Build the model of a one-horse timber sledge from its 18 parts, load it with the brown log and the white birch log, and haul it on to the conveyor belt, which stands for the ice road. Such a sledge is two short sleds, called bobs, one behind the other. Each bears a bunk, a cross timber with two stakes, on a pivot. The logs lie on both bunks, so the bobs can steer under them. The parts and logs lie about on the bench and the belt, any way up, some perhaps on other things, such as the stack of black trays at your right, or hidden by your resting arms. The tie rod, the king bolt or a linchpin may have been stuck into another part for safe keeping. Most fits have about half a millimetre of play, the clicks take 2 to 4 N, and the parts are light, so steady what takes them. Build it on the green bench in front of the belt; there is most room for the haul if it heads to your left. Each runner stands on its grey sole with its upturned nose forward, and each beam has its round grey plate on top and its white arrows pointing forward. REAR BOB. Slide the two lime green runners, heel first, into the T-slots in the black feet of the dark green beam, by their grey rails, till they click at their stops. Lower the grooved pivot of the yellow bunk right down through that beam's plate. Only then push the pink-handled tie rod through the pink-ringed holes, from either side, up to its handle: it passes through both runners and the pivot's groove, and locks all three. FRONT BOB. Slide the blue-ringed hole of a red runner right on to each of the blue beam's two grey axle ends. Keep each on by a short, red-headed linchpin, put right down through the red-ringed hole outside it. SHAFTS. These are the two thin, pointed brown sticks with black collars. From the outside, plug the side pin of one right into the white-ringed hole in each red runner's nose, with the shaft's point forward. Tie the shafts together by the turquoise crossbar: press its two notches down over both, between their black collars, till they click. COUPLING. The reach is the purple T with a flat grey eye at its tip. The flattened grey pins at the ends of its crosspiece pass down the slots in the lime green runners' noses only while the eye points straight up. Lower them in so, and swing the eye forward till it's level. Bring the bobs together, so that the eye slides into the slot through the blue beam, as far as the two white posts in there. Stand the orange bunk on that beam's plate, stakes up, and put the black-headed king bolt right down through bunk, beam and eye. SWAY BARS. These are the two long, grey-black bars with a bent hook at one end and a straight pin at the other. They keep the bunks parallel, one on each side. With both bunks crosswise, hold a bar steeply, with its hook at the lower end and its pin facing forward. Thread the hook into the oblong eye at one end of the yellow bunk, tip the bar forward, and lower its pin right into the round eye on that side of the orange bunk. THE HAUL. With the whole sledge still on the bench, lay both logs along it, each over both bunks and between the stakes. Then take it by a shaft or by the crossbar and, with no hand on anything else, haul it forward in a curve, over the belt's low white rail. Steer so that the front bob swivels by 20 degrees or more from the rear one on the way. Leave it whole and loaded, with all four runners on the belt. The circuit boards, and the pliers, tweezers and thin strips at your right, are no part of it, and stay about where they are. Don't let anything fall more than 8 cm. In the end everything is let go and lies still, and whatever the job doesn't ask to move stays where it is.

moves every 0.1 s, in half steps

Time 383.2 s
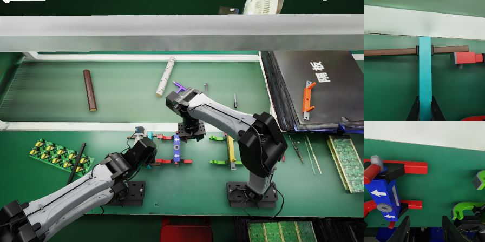C567 R508674297508597475599495513044 L461687294511588546599486502014

hold
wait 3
L492508490494500504515
L483512483490498508515
L483494477490500508513
L487470477494500504500
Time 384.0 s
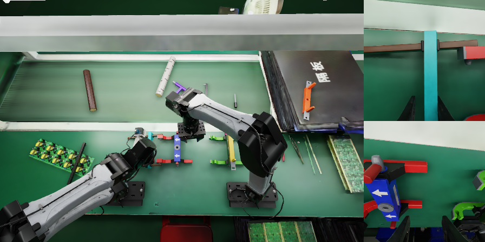C567 R508674297508596475599495513044 L459688292509590543599489502027

L499444484500500498500
L510426494506500494500
L510444498504500496500
L502468500
L496486498
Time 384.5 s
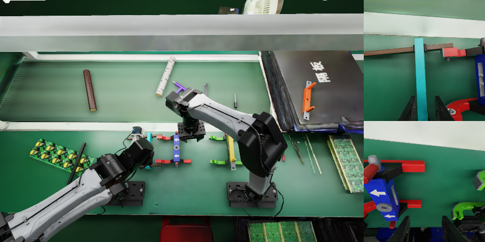C567 R508674297508596475599495513044 L460680291513588545599485500027

L498488500
L502484504
L504484506504496498500
L504484508504496498500
L502490506
